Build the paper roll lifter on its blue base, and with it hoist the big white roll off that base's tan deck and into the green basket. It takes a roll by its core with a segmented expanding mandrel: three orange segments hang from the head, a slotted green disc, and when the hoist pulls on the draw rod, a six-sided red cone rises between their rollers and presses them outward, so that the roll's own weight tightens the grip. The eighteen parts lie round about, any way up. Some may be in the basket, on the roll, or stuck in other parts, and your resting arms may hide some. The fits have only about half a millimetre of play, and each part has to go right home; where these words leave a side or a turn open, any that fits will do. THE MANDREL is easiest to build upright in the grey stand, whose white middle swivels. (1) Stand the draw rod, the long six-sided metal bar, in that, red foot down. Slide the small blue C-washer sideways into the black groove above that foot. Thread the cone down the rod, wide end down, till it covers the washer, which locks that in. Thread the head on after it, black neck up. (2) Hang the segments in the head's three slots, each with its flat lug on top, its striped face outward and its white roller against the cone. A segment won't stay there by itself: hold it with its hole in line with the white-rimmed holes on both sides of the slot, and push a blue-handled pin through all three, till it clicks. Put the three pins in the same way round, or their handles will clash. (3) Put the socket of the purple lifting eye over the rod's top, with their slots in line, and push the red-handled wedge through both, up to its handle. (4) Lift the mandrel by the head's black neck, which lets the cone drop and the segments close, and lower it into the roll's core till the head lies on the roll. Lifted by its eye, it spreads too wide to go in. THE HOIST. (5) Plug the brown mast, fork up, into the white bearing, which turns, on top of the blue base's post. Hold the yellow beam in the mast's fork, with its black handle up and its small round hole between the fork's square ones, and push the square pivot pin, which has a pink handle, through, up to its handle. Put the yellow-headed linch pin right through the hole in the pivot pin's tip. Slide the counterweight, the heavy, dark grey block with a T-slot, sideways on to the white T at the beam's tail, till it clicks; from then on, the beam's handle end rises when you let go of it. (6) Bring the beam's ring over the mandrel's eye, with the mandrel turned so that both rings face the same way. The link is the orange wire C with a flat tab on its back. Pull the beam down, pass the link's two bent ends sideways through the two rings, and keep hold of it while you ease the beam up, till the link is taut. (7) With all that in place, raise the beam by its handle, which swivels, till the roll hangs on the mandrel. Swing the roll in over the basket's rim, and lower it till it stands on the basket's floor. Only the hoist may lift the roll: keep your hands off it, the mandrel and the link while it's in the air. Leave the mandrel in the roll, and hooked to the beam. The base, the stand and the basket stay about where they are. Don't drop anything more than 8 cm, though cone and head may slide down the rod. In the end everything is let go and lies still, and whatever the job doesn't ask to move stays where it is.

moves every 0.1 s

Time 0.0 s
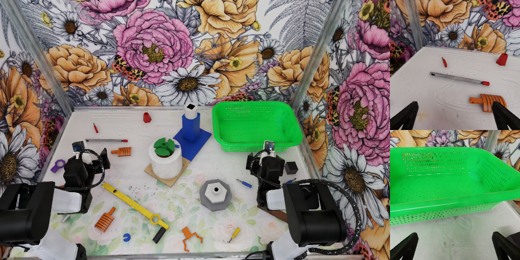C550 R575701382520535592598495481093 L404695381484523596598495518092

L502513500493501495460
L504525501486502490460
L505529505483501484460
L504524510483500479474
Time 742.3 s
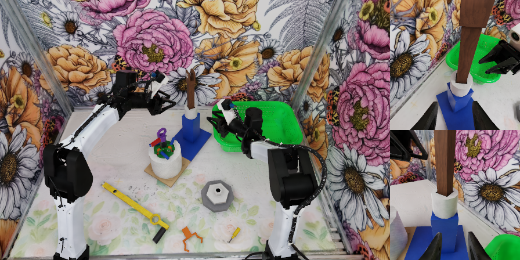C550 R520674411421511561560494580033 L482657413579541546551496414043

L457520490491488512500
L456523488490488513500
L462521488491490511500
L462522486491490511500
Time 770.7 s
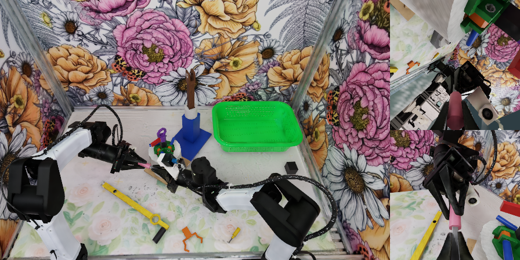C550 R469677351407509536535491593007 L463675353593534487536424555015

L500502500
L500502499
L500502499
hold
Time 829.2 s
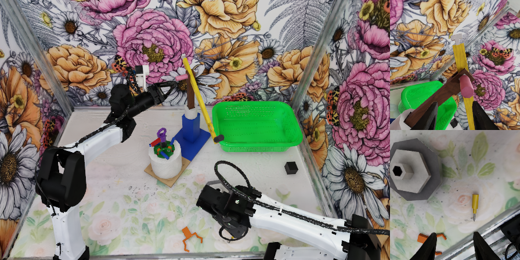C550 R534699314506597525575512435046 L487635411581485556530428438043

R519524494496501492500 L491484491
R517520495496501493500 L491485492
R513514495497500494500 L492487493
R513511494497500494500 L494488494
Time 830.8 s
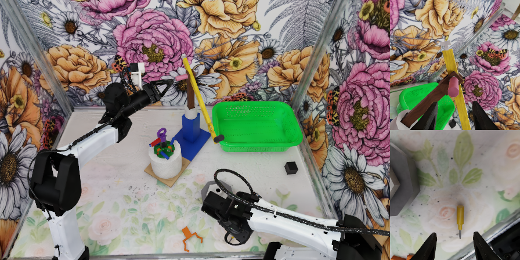C550 R540708312513597521576504435046 L485631408581483556529429436043

R508502495498501496500 L500502501
R507502496498501496500 L500502501
R504501498 L500502501
R502500499 L500502501
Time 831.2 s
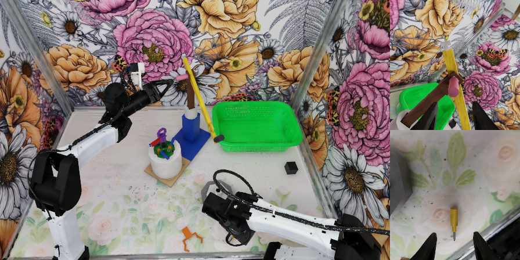C550 R542709311517597519576500435046 L484631408581483556529429436043

L500502501
L500502501
L500502501
L500502501
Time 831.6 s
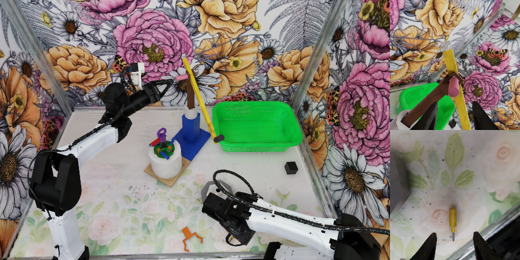C550 R542709311517597519575499434046 L484631409581483556529429436043

L501502501
L501502501
L501502501
L501502501
L501502501
L501502501
L501502501
L501502501
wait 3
R490507508503498505500
R484514514505498508500
R484515513504497507500
R494520509502497503500
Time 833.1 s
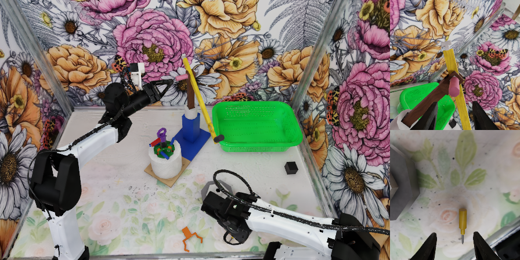C550 R539711314512597522575506434046 L484631409581483556530429436043

R501521504500498500500
R506522502
R505517501
R504514500499498499500
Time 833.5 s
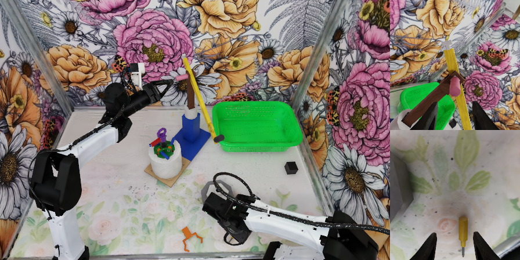C550 R541715314513597522575505434046 L484631409581483556530429436043

R504513499499498498500
R506513498498498497500
R508514498498498497500
R507511498498498498500
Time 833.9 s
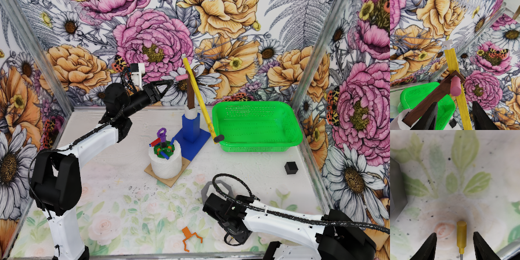C550 R542718314514597521575503434046 L485632409581483556530429436043

R507511497498498498500
R508510496498498498500
R507510496498498498500
R506508497
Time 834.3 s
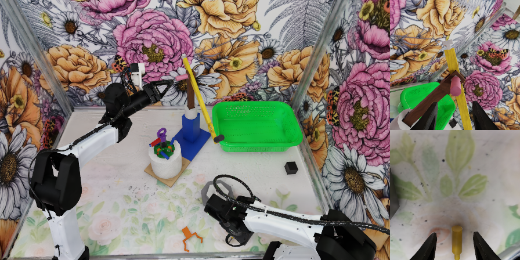C550 R543719314516597520575501434046 L485632409581483556530429436043

R503506498
R503506498
R503506497
R503506498
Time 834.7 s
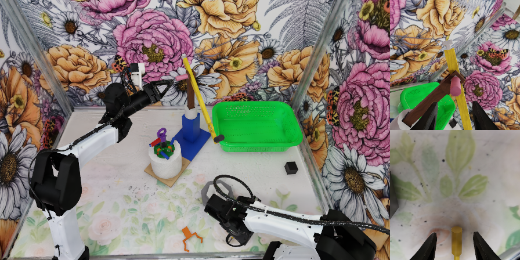C550 R543719314516597520576501434046 L485632409581483556530429436043

R503505498
R501503499
hold
hold
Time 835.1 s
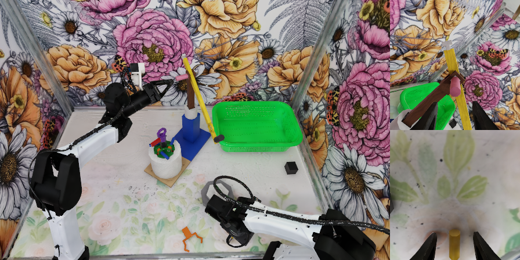C550 R544720314516597519576500435046 L485631409581483556530429436043

hold
R500500499500501500460
R500500499500501500460
R500500499500501500474
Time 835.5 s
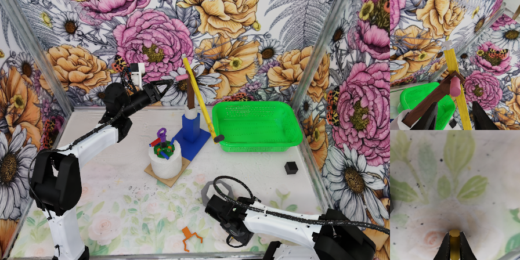C550 R544720314516597519576500435012 L485631409581483556530429436043

R501500499500501500488
R501500499500501500489
R501500499500501500489
hold
hold
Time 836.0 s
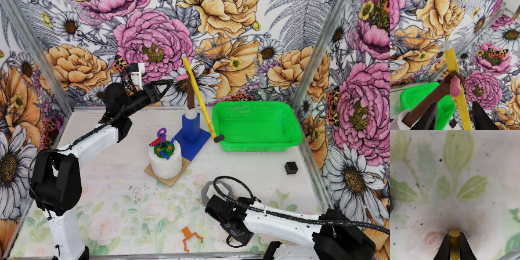C550 R544720314516597519576500435012 L485631409581483556530429436043

hold
hold
R503490497499500498490
R506480495497500497490
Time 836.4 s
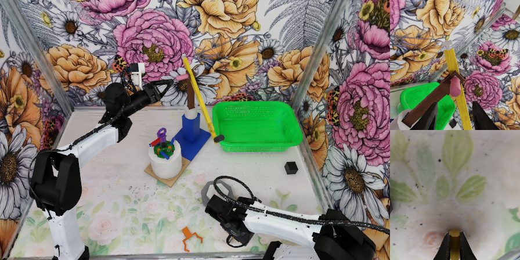C550 R544720313517597519575499434012 L485631409581483556530429436043

R503476494497500499490
R498474495496500501490
R496476495497499502490
R496477495497499501490
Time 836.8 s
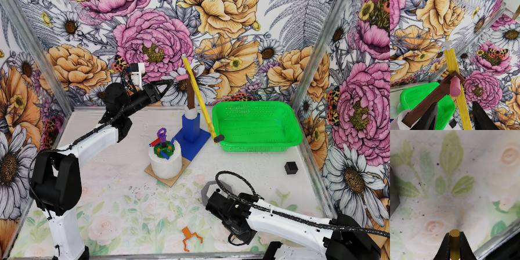C550 R545713312518597517575498434012 L485631409581483556530429436043

R495475496498498502490
R494473497498498502490
R494469497498497503490
R494466496498497503490
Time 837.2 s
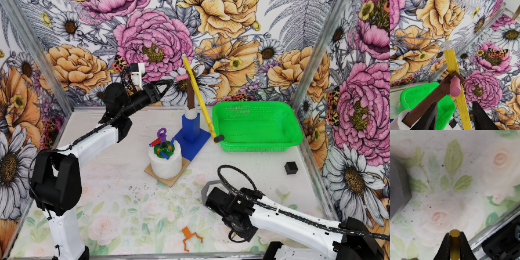C550 R544706313516597517575499434012 L485631409581483556530429436043

R494460495498496504490
R495456493498495505490
R484448498501492511490
R474443502504490516490
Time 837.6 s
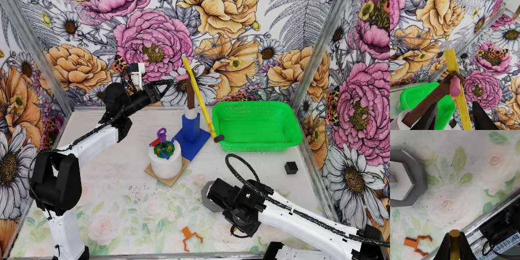C550 R541692313509598520577506436012 L485631409581483556530429436043

R468447509506489519490
R466455513507489519490
R466461515507489518490
R463460519509489519490
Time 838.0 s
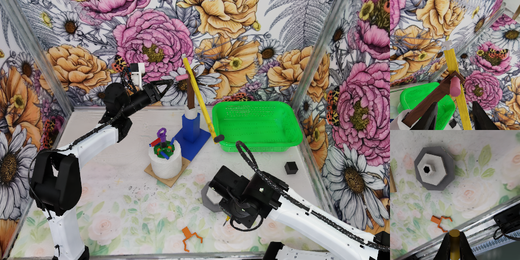C550 R534681315493597525579521443012 L485631409581483556530429436043

R456454527513488521490
R451451534515486523490
R448448541518484523490
R446446545521482523490
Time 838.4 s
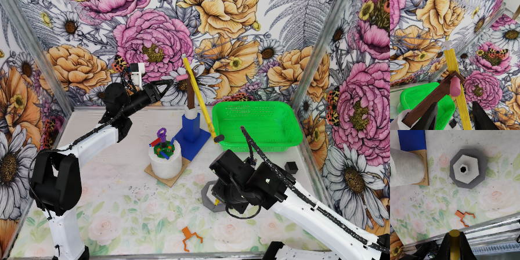C550 R525670323475591533578539452012 L485631409581483556530429436043

R446444548524481522490
R447441550527481521490
R459451538522484517490
R461448539524485516490
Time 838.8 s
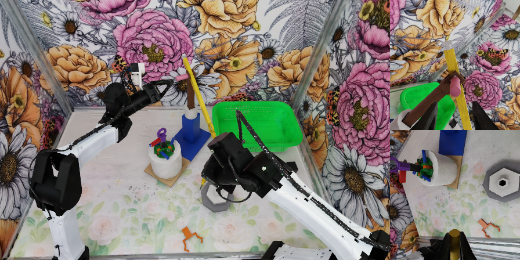C550 R513660336458579543577557471012 L485631409581483556530429436043

R462444543527484516490
R461437551532484516490
R468445540527487514490
R469441540529486513490
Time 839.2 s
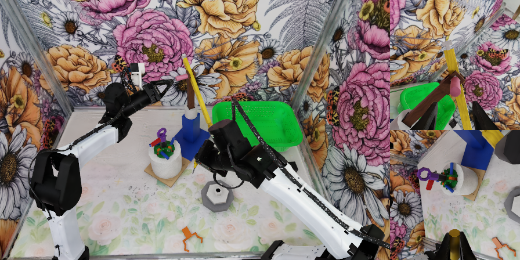C550 R507653347448568551574566488012 L485631409581483556530429436043

R471436542532486513490
R475441536528489512490
R476439538531489511490
R478434539534488510490
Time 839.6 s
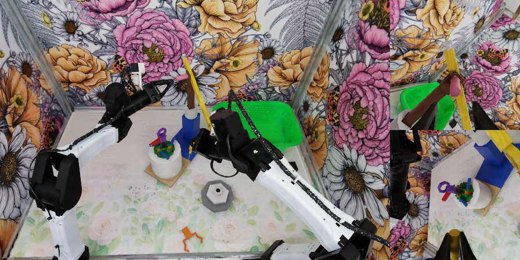C550 R503648356443559557572569502012 L485631409581483556530429436043

R480427547538488510490
R483435536532490509490
R485434532533490508490
R487433531535490507490
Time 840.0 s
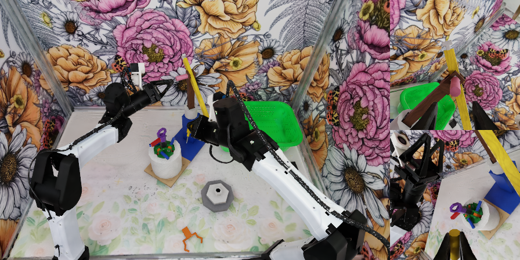C550 R501640369437544564570568521012 L485631409581483556530429436043

R490429535538491506490
R493428537539492505490
R494426533540492504490
R494423530542492504490
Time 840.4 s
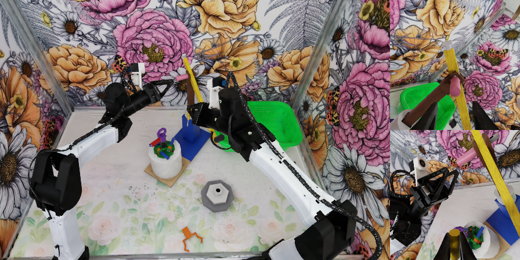C550 R501632380435530570569561538012 L485631409581483556530429436043

R496422528543493503490
R498423527544494502490
R501424526544495501490
R503424525544496500490
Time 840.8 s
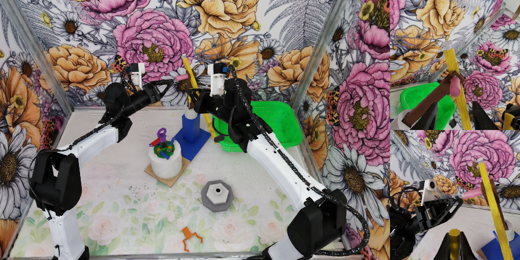C550 R501624390434515573569550552012 L485631409581483556530429436043

R505426523544497499490
R506428521543497498490
R507434520540499497490
R507439521538500496490
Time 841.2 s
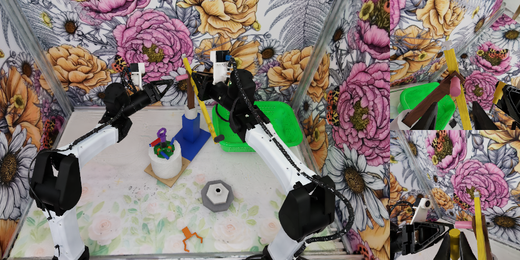C550 R504615402434497575572529563012 L485631409581483556530429436043

R505444521535501496490
R504448522533501497490
R501450520531501498490
R500451518529501499490
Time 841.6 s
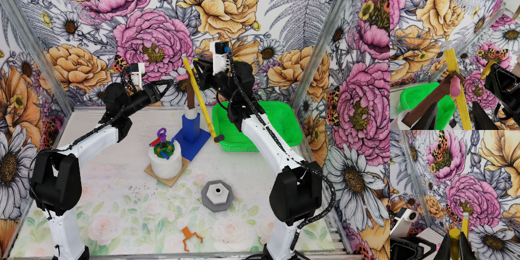C550 R505612412436488576574516565012 L485631409581483556530429436043

R499452513528501500490
R500453509528501500490
R502457504526500501490
R503461500524500502490
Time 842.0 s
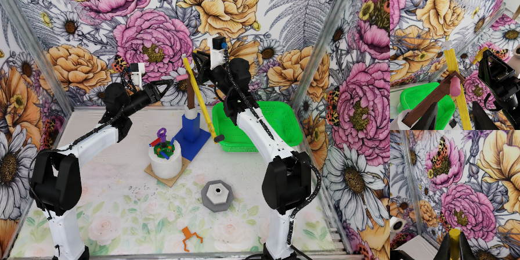C550 R504609420437479575576506565012 L485631409581483556530429436043

R503470496519499501490
R501476494516499501490
R500481493513499500490
R500486494511499500490
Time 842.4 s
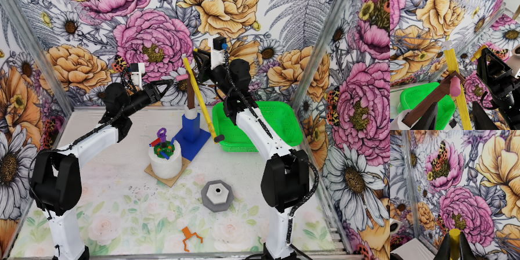C550 R505609421437476574576503565012 L485631409581483556530429436043

R499490495509498500490
R499489495509498500490
R499487495510498500490
R499488495509498500490
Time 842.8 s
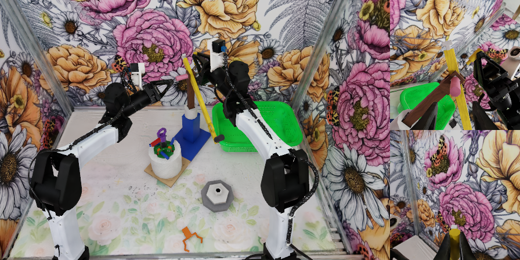C550 R505612421437479575576504565012 L485631409581483556530429436043

R499489496509498500490
R500487496509499500490
R500485495510499501490
R500484495510499501490
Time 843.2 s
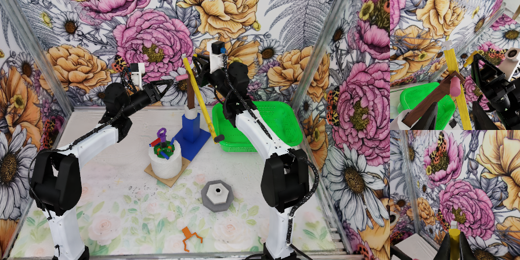C550 R504615421437480575576505565012 L485631409581483556530429436043

R500482495511499501490
R500479494511499501490
R500478494511499501490
R500480495510499501490
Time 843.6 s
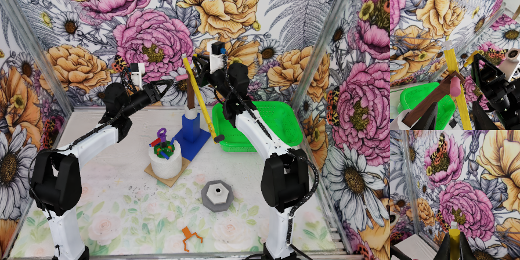C550 R504614421437478574576503565012 L485631409581483556530429436043

R500483495509499501490
R500486496507499501490
R500489497505499501490
R501493499
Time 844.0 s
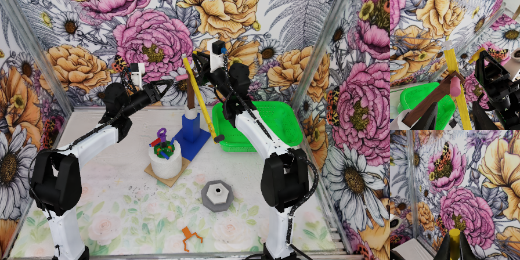C550 R504610420436473572575499566012 L485631409581483556530429436043

R501496500
R501498500
hold
hold
hold
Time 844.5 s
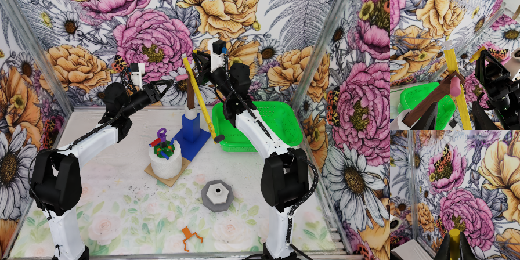C550 R505610420436472572575499566012 L485631409581483556530429436043

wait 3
R500502500499501500490
R500504501498502501490
R499505501
R499507500498502501490
R500508501498502501490
R501509501498502500490
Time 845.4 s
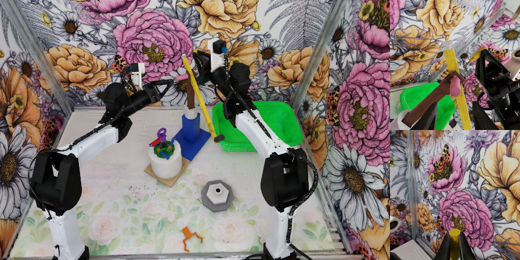C550 R505610420437472572575499566012 L485631409581483556530429436043

R501510501
R501511501
R501512501498502500490
R501512501498502500490
